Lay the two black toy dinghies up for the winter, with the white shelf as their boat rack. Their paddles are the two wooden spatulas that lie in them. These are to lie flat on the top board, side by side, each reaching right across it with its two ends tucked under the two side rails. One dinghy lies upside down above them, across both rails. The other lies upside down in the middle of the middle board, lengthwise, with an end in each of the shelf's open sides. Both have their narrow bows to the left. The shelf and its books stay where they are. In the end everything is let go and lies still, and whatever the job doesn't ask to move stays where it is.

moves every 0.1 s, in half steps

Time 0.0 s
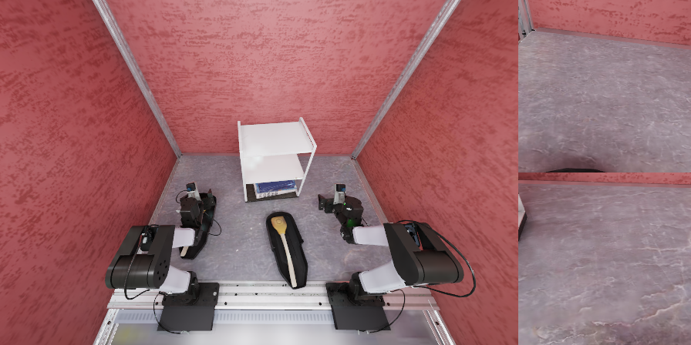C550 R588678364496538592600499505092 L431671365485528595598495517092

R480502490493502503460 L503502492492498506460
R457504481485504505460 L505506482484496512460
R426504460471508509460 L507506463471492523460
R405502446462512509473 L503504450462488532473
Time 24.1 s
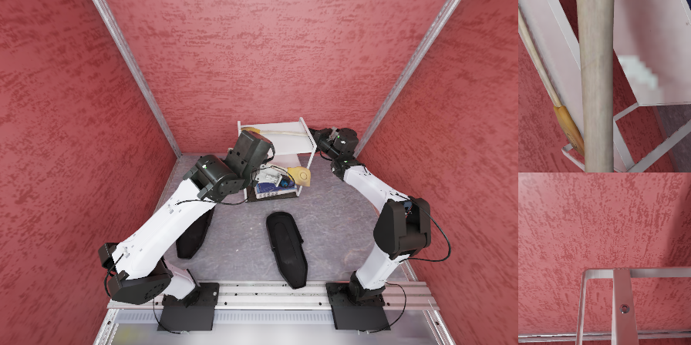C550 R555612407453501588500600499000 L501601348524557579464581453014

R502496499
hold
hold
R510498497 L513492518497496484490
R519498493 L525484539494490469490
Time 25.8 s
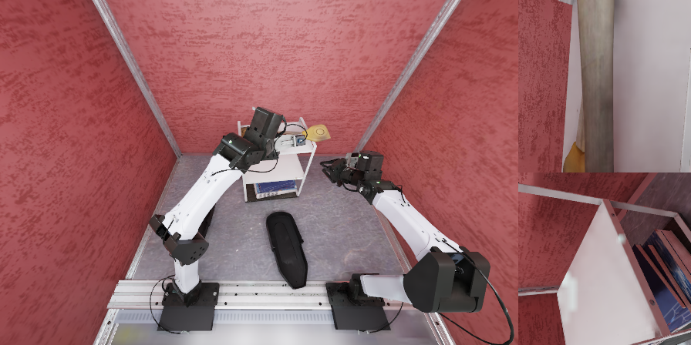C550 R568637370454549574548584475033 L514597371531549581515582445014

R464654355452450432500 L504494518505496496490
R463652354451446430500 L504498513
R462650352449438431500 L504502509
R461646350449434431500 L500502504
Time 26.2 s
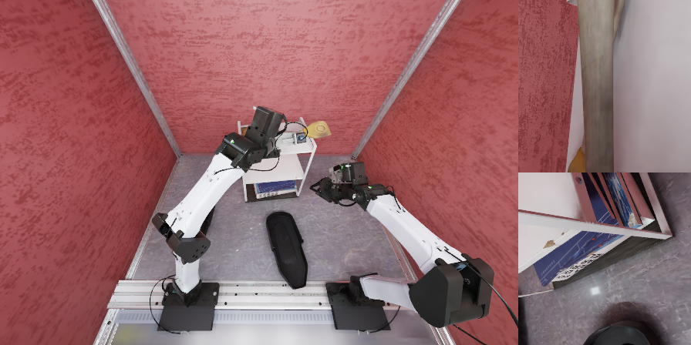C550 R559653351455575549579559482033 L515596373531547582517583446014

R463640354448430434500
R466638359447430437500 L497498499
R477628373450438442500
R488608386455446448500
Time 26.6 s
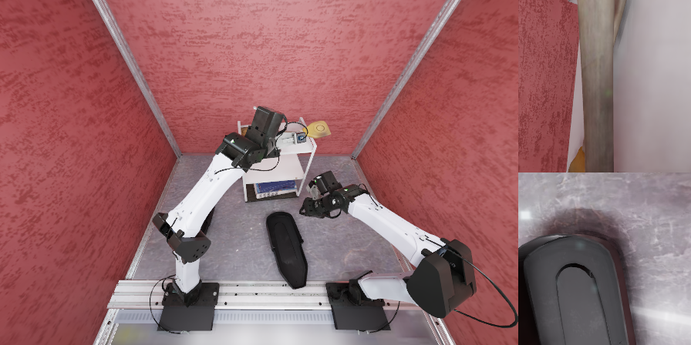C550 R549669332467593518594533506033 L515596373531547583517583447014

R499584410464458457500
R504568425467468465500
R512548447474482475500
R517532465482492482500
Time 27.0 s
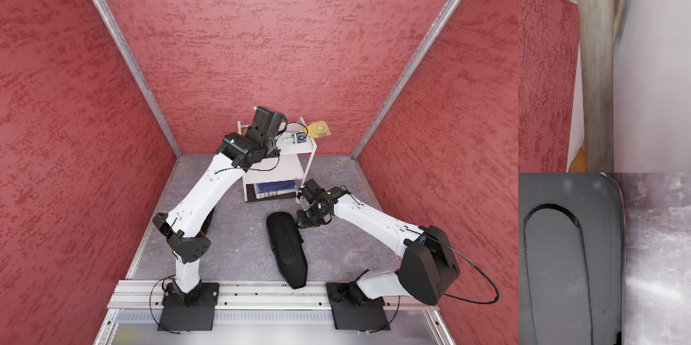C550 R547676323478597503596521520033 L515596373530547583517583447014

R518520478488498488500
R516518481489500490500
R514516482488502493500
R514516482488502493500
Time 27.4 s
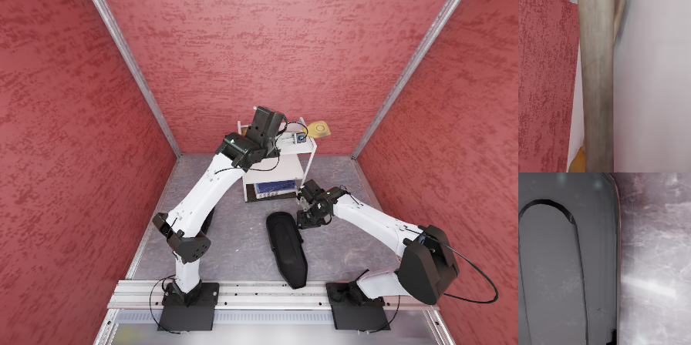C550 R547677323480598502596519521033 L515596373530547583517583447014

R510516484490502494500
R508512489491502495500
R505508493495502498500
R504506494
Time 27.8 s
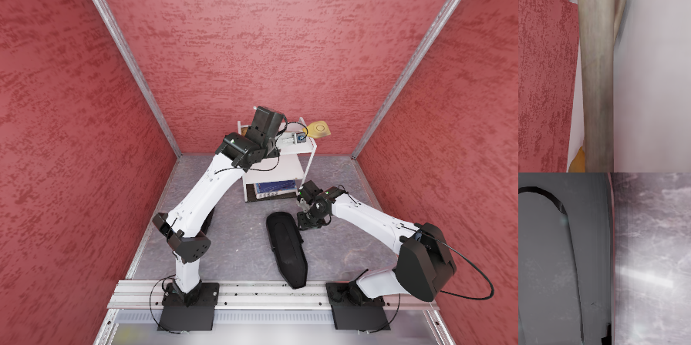C550 R548678321482598499596518520033 L515596373530547583517583447014

R503502496
hold
hold
hold
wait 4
